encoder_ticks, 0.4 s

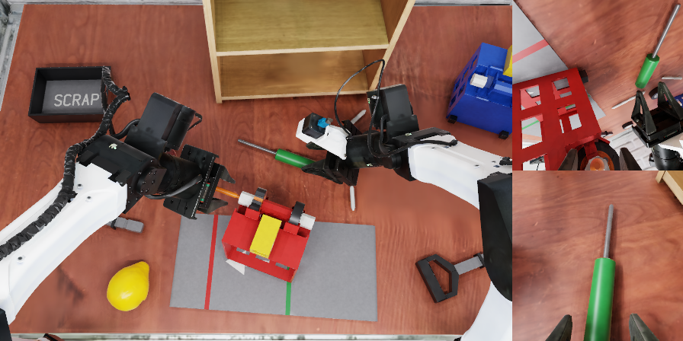R joints 16 113 61 -8 -41 -48, 376 -84 43, 18 73 -65, 97 -25 -1, 45. L joints -27 90 62 -38 27 -97, 280 70 126, 10 -57 -82, 88 -34 35, 33. Camera 22 22 855, 37 0 -93, 0 -100 0
2226,3331,2743,1954,1584,1501,45,1736,3077,2759,1614,2357,943,33

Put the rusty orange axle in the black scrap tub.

2228,3332,2751,1957,1578,1502,46,1736,3077,2759,1614,2357,943,32
